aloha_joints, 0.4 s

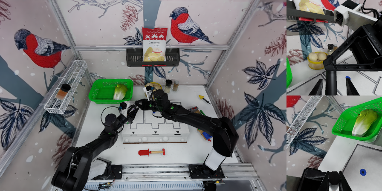R joints 45 101 77 4 -16 40, 346 113 263, 43 84 -33, 50 -53 -69, 15. L joints -17 70 21 52 25 -6, 324 128 239, 74 -68 2, -68 -73 8, 36. Camera -113 78 878, 65 -1 -76, -1 -100 0
[-0.305, 1.224, 0.361, 0.900, 0.443, -0.099, 0.39, 0.791, 1.763, 1.349, 0.063, -0.282, 0.702, 0.16]

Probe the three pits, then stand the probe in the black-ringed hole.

[0.003, 1.179, 0.269, 0.985, 0.880, 0.239, 0.40, 0.812, 1.770, 1.425, -0.048, -0.191, 0.505, 0.00]
